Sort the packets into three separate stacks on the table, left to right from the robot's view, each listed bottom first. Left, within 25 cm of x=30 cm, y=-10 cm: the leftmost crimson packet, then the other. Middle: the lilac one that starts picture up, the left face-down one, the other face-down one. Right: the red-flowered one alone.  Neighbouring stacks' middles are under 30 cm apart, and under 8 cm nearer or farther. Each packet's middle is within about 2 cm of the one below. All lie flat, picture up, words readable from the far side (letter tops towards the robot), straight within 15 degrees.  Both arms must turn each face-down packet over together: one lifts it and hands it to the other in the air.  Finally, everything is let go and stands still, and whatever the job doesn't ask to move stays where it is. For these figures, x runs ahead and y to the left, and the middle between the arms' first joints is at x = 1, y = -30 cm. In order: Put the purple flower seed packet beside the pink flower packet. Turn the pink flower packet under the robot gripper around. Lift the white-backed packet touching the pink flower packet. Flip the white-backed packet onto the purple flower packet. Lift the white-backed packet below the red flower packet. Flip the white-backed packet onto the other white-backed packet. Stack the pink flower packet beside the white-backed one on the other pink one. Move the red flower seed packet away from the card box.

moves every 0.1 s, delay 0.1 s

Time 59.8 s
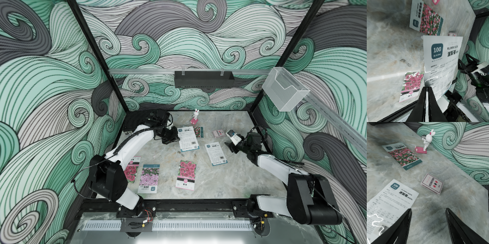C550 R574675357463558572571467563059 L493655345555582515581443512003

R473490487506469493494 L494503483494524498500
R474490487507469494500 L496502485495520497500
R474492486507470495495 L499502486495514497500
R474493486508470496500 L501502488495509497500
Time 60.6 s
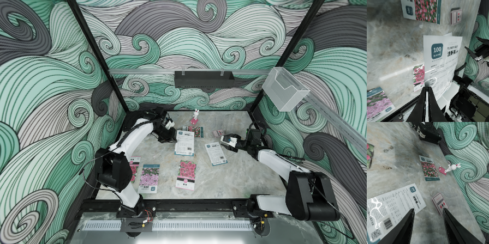C550 R563670353436554555526448581048 L490655342555583499583445492003

R472492485513471502500 L503501496496502497500
R472491485514472503500 L502500497497501498500
R473491485516473504500 L501499498
R473489486517473504500
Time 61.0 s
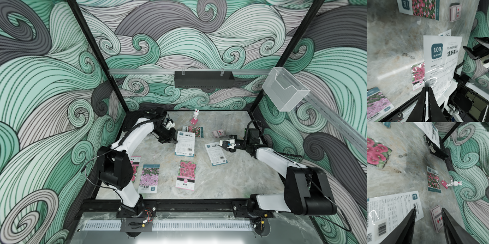C550 R556668350424548545506437577045 L491656341557582495581442492003

R473488487519474505500
R474488488520475506500
R474486488521477508495
R475487488522478509495
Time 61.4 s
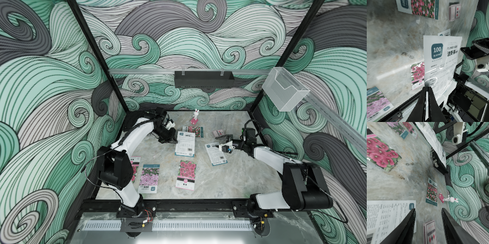C550 R550666348414539534491424564044 L491656340558581495581442493003

R475488486522479510500
R476491484521479510500
R477492484521481510500
R478491485522482511500
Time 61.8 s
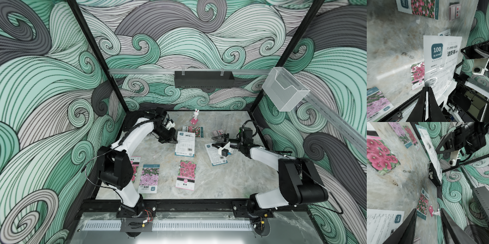C550 R543662347407525525488411544041 L491656341558581495581442493003

R478491485523484512500
R478491486524485512500
R475489487523487513500
R472486488523488513500
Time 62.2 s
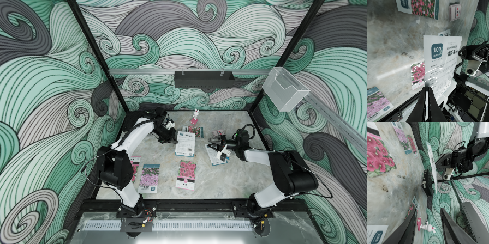C550 R536661344402511516492402521041 L491656341558581495581442493003

R468486490518491510500
R466486492513494508500
R476488496508498505500
R478492503503501503500
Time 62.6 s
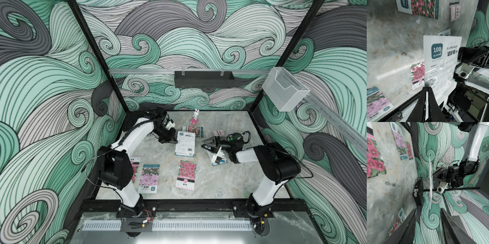C550 R526659340400501505500400502041 L491656341558581495581442493003

R481496507500503502500
R480500509498503501500
R484503507497502500500
R487505507496503499500
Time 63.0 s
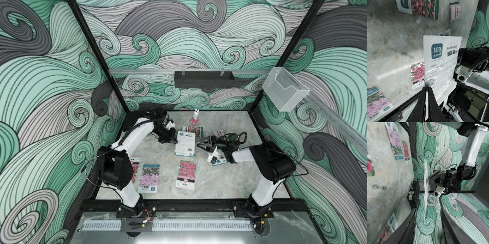C550 R520656340400498504502400497041 L491656341558581495581442493003

R489504507496503499500
R488505507496502499500
R488506506496502499500
R488508507495502499500
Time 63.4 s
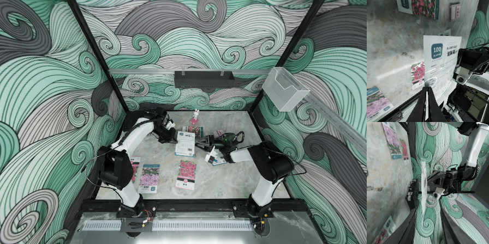C550 R517655341400497505503400496041 L491656341558582495581442493003

R488509506495502498500
R489508506495502498500
R492507506495502498500
R495507506496502498500
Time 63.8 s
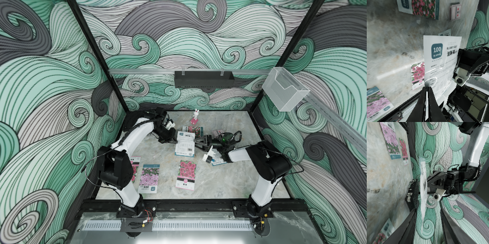C550 R514656341400497505503400497041 L491656341558582495581442493003

R497508505496502498495
R497508505496502499495
R497507505496502499492
R497507504497502499492
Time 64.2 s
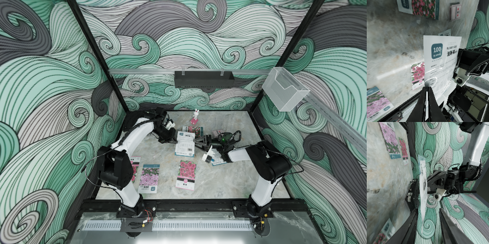C550 R513656341400497506502400498035 L491656341558582495581442493003

R498505503497501499492
R498503502498501499492
R499503502498501499492
R499502501499500499492
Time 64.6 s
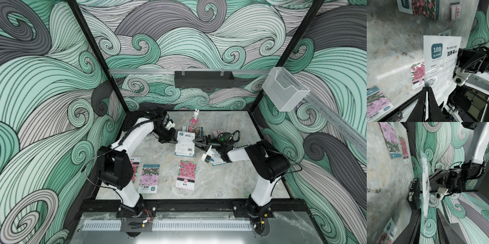C550 R513657342400498507502400499023 L491656341558582495581442493003

R500501500499500500492
R500500500500500500492
R500500499500500500493
R500500499500500500495
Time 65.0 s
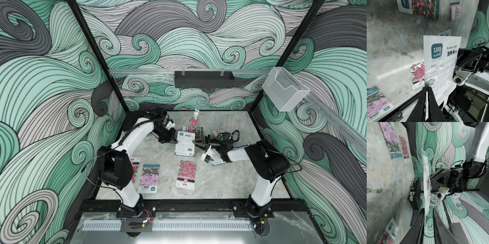C550 R513658343400499507501400501011 L491656341558582495581442493003

R500500499500499500495
R500498498501499501495
R500498498
R500498498
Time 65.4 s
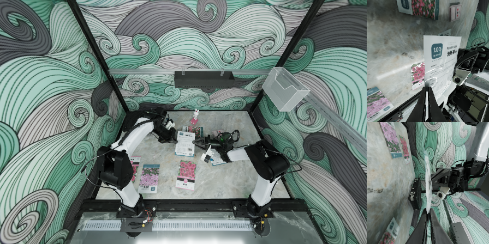C550 R513658343400499508501400502003 L491656341558582495581442493003

R500498498
R500498498
R501498499501499500506
R501498499
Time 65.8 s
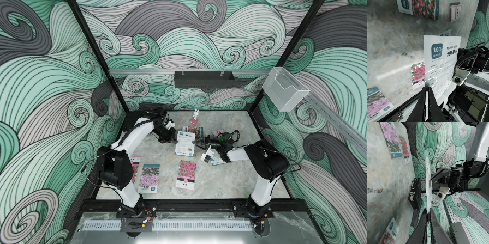C550 R513658343400499508501400501003 L491656341558582495581442493003

R501498499
R501498499
R500498499
R501498499
R501498500
R500498499
R500498499
R500498499
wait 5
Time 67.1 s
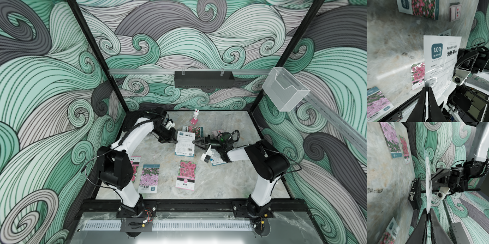C550 R513658343400499508501400501003 L491656341558582495581442493003

R500499500501500501490 L500501499500500500514
L500501499500500500507
hold
R500500502
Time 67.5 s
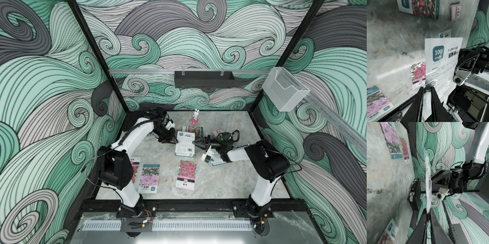C550 R513658342400499506501400500003 L491656340558581494581442493011

R500500502
R500500502
hold
L489497501
L479493501
R500500501484501501498 L466488502
R500501501468500502498 L457484502501499501500
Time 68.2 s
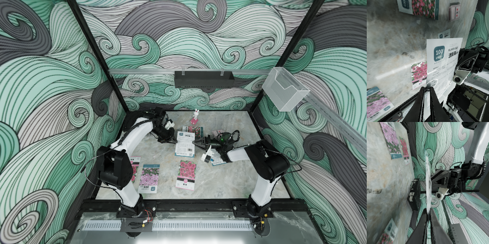C550 R513657342400498506502400500003 L488656341558581495581442494009

R500503501451499502498 L455480500502496501500
R500506501441499502498 L458479497502493501500
R500507501445499501498 L467480494502493501500
R500508502440499501499 L466479493503490501507
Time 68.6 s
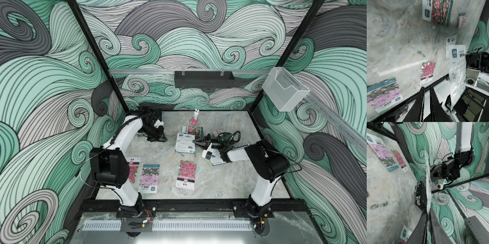C550 R513656342400496506506407537003 L473654343556583498583444502009

R500508502435499501499 L464482491503487500507
R500509502444499500499 L470487492502488500500
R500509502441499500499 L468492492501486500500
R500509501436499501499 L467495494501484499500
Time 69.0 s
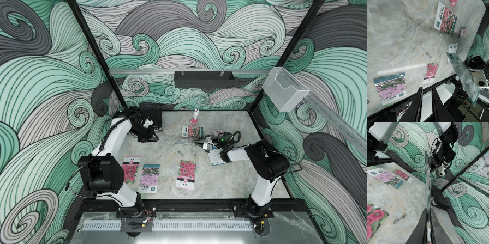C550 R513656341400496506507438578003 L461651342554584508583445513015

R500509501444499500499 L472496495502486499500
R500509501441499500499 L467497498503484499500
R500509501437499501499 L467499499505484498500
R500509501443499500499 L471499500504486498500
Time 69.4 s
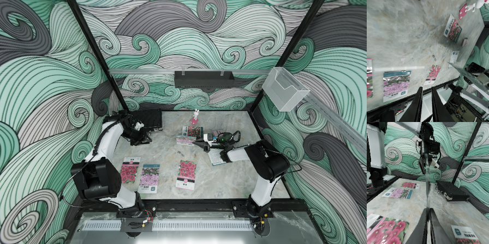C550 R513656341400496506507484598003 L450653341552584515580446527015

R500509501437499501499 L468501501505485498500
R500508501430498501499 L469502502506485497500
R500508501422498501499 L478500502506489497500
R500508501418498502499 L489494503506493497500
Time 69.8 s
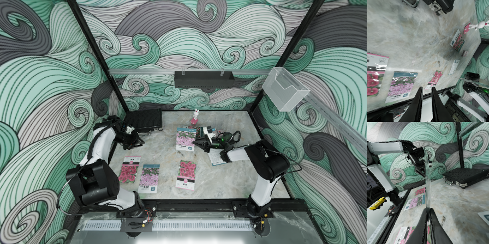C550 R513655341400496506504541591003 L439658339549584523574446541015

R500508501423498501499 L501488506506499498500
R500508501429498501499 L505487505506500498500
R492510494448499497499 L506487503505500498500
R483512488465499494499 L506487503505500498500
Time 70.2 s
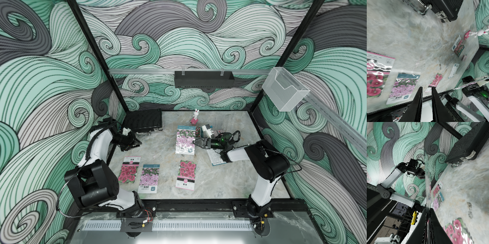C550 R512656341400496507500589545003 L436659340548584526572446544015

R473515479477500490499 L505489503504501498500
R467516475483500488499 L504493502503501498500
R472518479487501488499 L503496502
R473522481488502486499 L501497502
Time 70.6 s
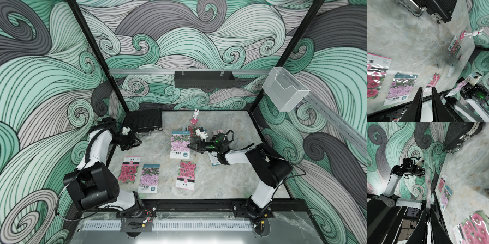C550 R503657333400503503504597524003 L437656340549582529570443542015

R472523483490503485499 L500498502
R472519484493502486499 L499498501
R470515482494502486499 L499499501
R470515482494502486499
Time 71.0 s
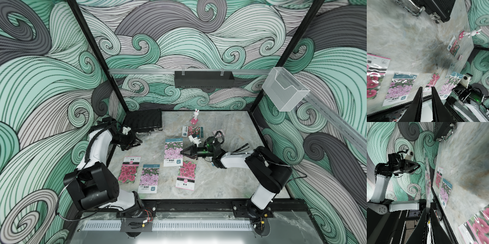C550 R494662326401515501515598512003 L437656340550581529570442541015

R473514483495502487499
R472514481495502487499
R472516481494502486499
R473517483494502486499
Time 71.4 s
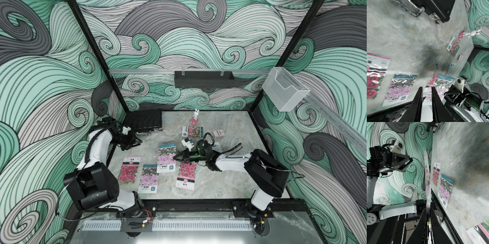C550 R483665319403524499524597508003 L437656340550581530570442541015

R472521482494502487499
R472528481494503487499
R472534480494503487499
R471537479495503489499
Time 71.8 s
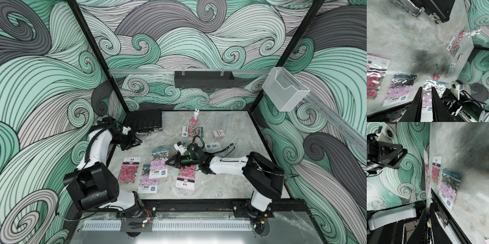C550 R473666311405531498531595505003 L437656340550581530570442541015

R472534482497503492499
R474530485498503494499
R479523490499502496499
R481516493
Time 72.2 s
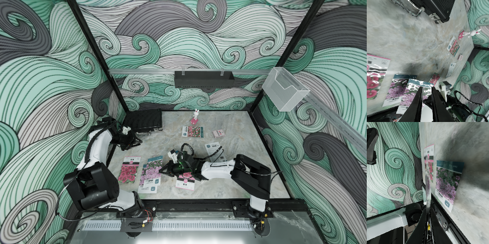C550 R465675303407538496538593500003 L437656340550581530570442541015

R482512495
R484511495
R486512495
R489512496
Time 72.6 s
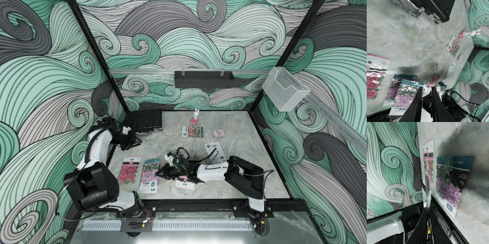C550 R460677301407538497538593499003 L437656340550581530570442541015

R490512497
R491512497
R490512496
R490512496
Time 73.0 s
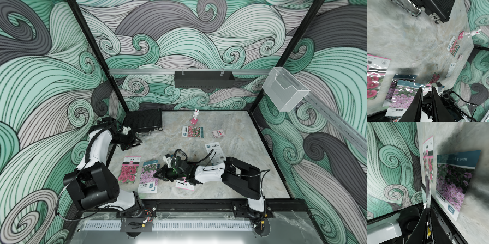C550 R457679299407538498538593499003 L437656340550581530570442541015

R492510498
R495509499
R497509501
R497509501
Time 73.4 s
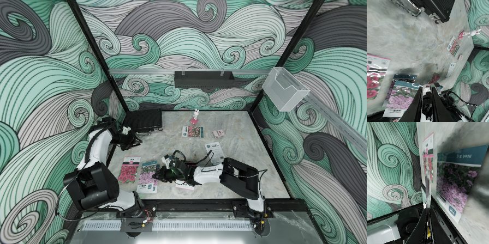C550 R456679298407537498537593499003 L437656340550581530570442541015

R497509500
R497509500
R498508500
R500506499
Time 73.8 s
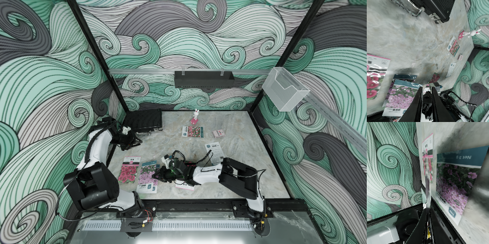C550 R455680299407538498538593499003 L437656340550581530570442541015

R500503500
R500502500
R501502500
R501503500
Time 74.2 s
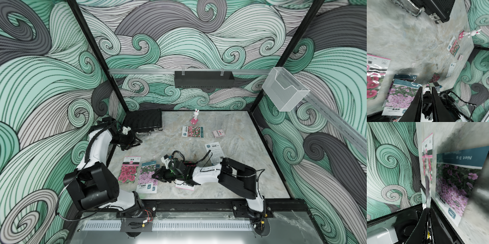C550 R455680299407538498538593500003 L437656340550582530571442541015

R502504499
R501503499
R501502499
hold
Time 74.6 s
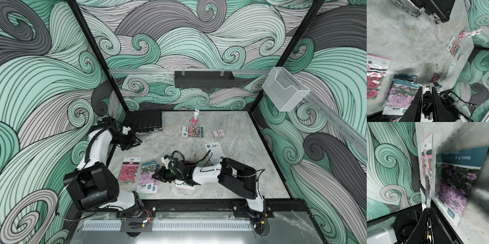C550 R455681298408539498539592500003 L437656340550582530571442541015

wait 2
R502506501500502500499
R504512501500504500499
R505515501500504500499
R506516501500504501499
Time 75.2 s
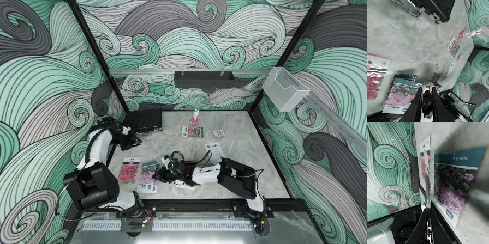C550 R455683298408540499540592500003 L437656340550582530571442541015

R504512502499503501499
R502508502499503502499
R501503501499502502499
R502502501
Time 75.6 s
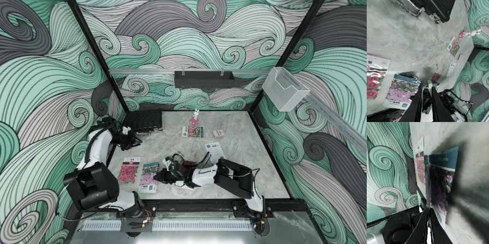C550 R456687299409540501540592500003 L437656340550582530571442541015

R502502500499501501521
R503502500498501501521
R503502500498501501515
R503501500
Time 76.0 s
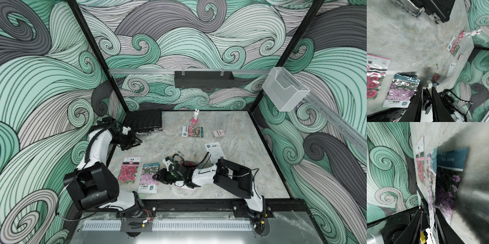C550 R456687299408540502540592500022 L437656340550582530571442541015

R502501500
hold
R500501501500501498500
R501503501500500496500
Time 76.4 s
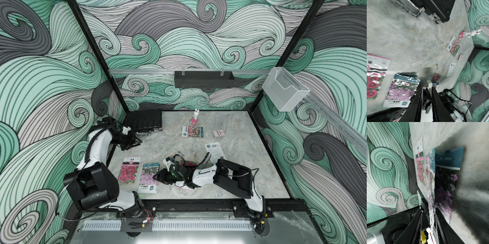C550 R456687299408539502539592499022 L437656340550582530571442541015

R501506500500500491500
R501508500500500486500
R500508500501500483500
R499506500501499481500
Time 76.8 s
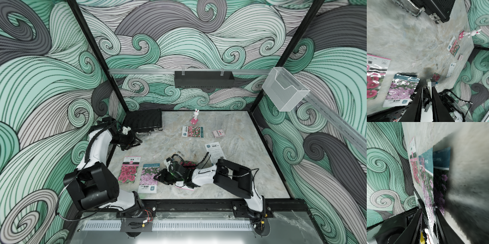C550 R457691299412547502546588497022 L437656340550582530571442541015

R501507499502499480500
R504507499502499480500
R512506499502499485500
R519505499501499489500
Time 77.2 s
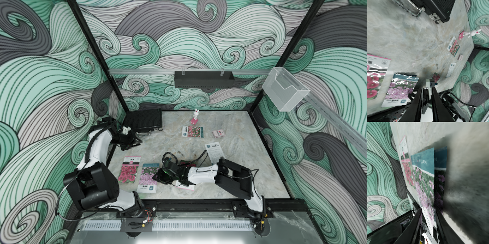C550 R456692299419559502559581497022 L437656340550582530571442541015

R523501499501499493500
R525495499501499496500
R524483498501498497500
R522475500501498498500
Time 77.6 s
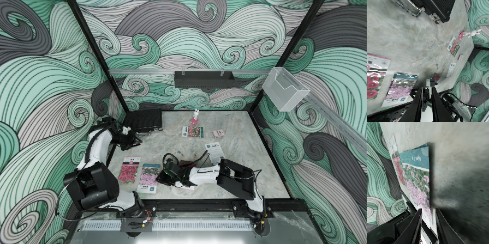C550 R461695297423564501564577497022 L437656340550582530571442541015

R519466502
R517460503
R512468502
R510479501
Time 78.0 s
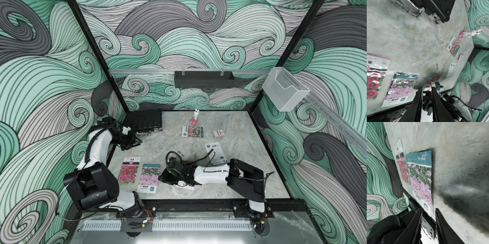C550 R465688298424564502564576497022 L437656340550582530571442541015

R508491500
R508494500500498497500
R507492501
R506491501
